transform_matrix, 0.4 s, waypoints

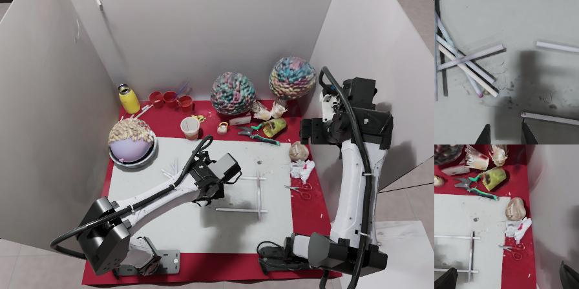R 281 -279 307, 48 -1 -88, -2 -100 0, 92. L 200 39 99, 27 3 -96, 8 -100 -1, 26. Camera -96 5 931, 49 -1 -87, -3 -100 -1
right matrix: 0.877 -0.023 0.480 0.281 -0.019 -1.000 -0.014 -0.279 0.480 0.003 -0.877 0.307; gripper: 0.092
left matrix: 0.961 0.084 0.265 0.200 0.078 -0.996 0.034 0.039 0.267 -0.012 -0.964 0.099; gripper: 0.026

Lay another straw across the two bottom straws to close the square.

right matrix: 0.877 -0.022 0.481 0.281 -0.018 -1.000 -0.014 -0.279 0.481 0.003 -0.877 0.307
left matrix: 0.943 0.072 0.324 0.246 0.068 -0.997 0.022 0.156 0.325 0.001 -0.946 0.106; gripper: 0.025
